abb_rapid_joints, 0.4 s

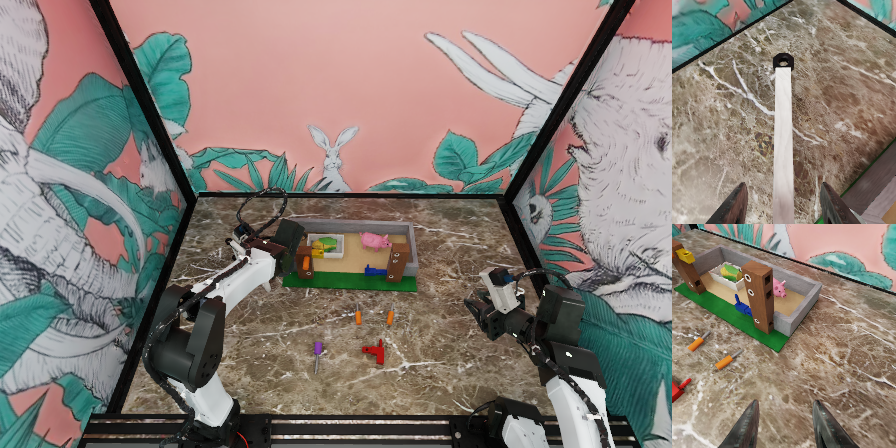R joints -13 39 34 -34 -37 -27, 246 -260 190, 74 44 -51, 51 -86 1, 40. L joints -24 98 68 -38 -43 -61, 386 283 122, 48 54 -69, 76 -65 1, 51. Camera -106 61 884, 64 0 -77, 1 -100 1
T_ROB_R: MoveAbsJ [-13.2,38.8,33.9,-33.6,-37.0,-27.3], vmax, fine, tool0;
T_ROB_R: g_MoveTo 39.6;
T_ROB_L: MoveAbsJ [-24.2,98.2,67.5,-38.4,-42.8,-61.5], vmax, fine, tool0;
T_ROB_L: g_MoveTo 51.4;

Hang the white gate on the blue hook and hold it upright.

T_ROB_R: MoveAbsJ [-13.3,39.4,34.5,-34.1,-37.8,-27.3], vmax, fine, tool0;
T_ROB_R: g_MoveTo 39.8;
T_ROB_L: MoveAbsJ [-24.2,98.2,67.5,-38.4,-42.8,-61.4], vmax, fine, tool0;
T_ROB_L: g_MoveTo 0.0;
